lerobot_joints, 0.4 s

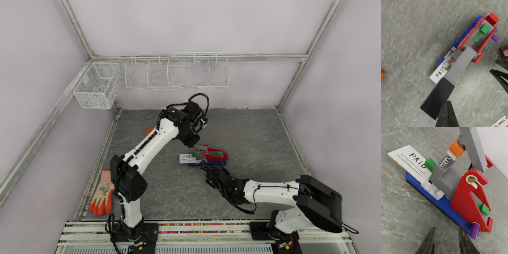R joints 60 84 35 6 36 -6, 261 -46 88, 80 23 -55, 52 -71 47, 30. L joints -36 107 112 -76 0 12, 335 57 214, 25 -18 -95, -74 -67 -7, 0. Camera -118 54 881, 63 0 -78, -1 -100 -1
{"right_j1.pos": 60.4, "right_j2.pos": 84.0, "right_j3.pos": 34.9, "right_j4.pos": 6.5, "right_j5.pos": 36.4, "right_j6.pos": -6.3, "right_grip.pos": 33, "left_j1.pos": -36.3, "left_j2.pos": 106.8, "left_j3.pos": 111.6, "left_j4.pos": -75.8, "left_j5.pos": -0.2, "left_j6.pos": 11.8, "left_grip.pos": 0}

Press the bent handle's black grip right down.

{"right_j1.pos": 60.4, "right_j2.pos": 84.0, "right_j3.pos": 34.9, "right_j4.pos": 6.5, "right_j5.pos": 36.4, "right_j6.pos": -6.3, "right_grip.pos": 34, "left_j1.pos": -36.4, "left_j2.pos": 106.0, "left_j3.pos": 109.7, "left_j4.pos": -72.8, "left_j5.pos": -1.5, "left_j6.pos": 10.6, "left_grip.pos": 0}
